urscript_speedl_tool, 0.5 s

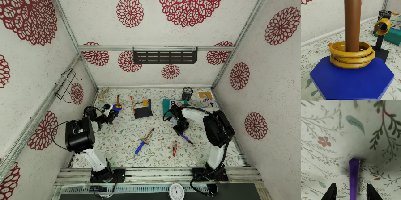R 222 852 396, 12 98 -13, 74 0 67, 40. L -251 769 523, 68 24 69, 71 1 -70, 19. Camera 885, 0 77 64, 100 0 0

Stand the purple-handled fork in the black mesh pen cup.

speedl(in_tool([0.002, -0.001, 0.027, 0.00, 0.01, 0.00]), a=5) # right
rq_move(143) # right
speedl(in_tool([0.000, 0.000, 0.000, 0.00, 0.00, 0.00]), a=5) # left
rq_move(255) # left
